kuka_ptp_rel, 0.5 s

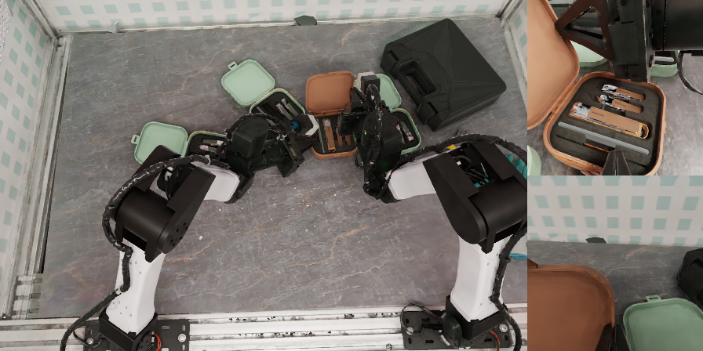R joints 23 118 47 60 17 4, 487 -152 75, 97 10 -21, 10 -100 0, 2. L joints -34 127 60 42 30 14, 392 -56 31, 38 -85 -36, -92 -40 -3, 0. Camera -20 47 880, 37 1 -93, -3 -100 -2

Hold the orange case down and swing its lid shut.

R: PTP_REL {A1 0.38, A2 4.02, A3 -1.45, A4 10.26, A5 0.58, A6 -1.37}
R: GRIP(0.0)
L: PTP_REL {A1 -0.06, A2 -0.09, A3 -0.19, A4 0.13, A5 -0.15, A6 -0.03}
